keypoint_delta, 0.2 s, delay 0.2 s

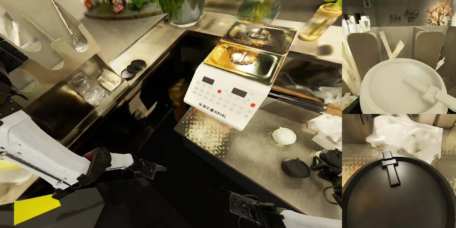R 686 716 36, 40 45 80, 89 1 -46, 94. L -500 103 259, -79 4 62, 62 1 79, 90. Camera 728, -14 88 46, 99 15 0

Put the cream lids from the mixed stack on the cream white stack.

R500500500505500498495500502 L501498493505500504498500497
